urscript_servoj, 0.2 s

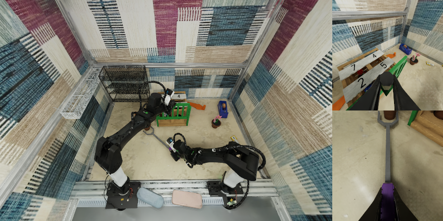R joints 57 93 37 9 8 8, 227 6 30, 47 49 -73, 72 -70 0, 21. L joints -32 97 85 -9 12 4, 433 -4 296, 67 -66 -35, -70 -72 1, 22. Camera -124 30 897, 64 1 -77, -1 -100 -2
servoj([1.0009, 1.6202, 0.6398, 0.1615, 0.1409, 0.1412]) # right
rq_move(197) # right
servoj([-0.5644, 1.6889, 1.4880, -0.1551, 0.2075, 0.0706]) # left
rq_move(194) # left

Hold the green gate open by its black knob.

servoj([1.0240, 1.5376, 0.5610, 0.1235, 0.1689, 0.1738]) # right
rq_move(255) # right
servoj([-0.5564, 1.6975, 1.3480, 0.0216, 0.2134, 0.0781]) # left
rq_move(255) # left
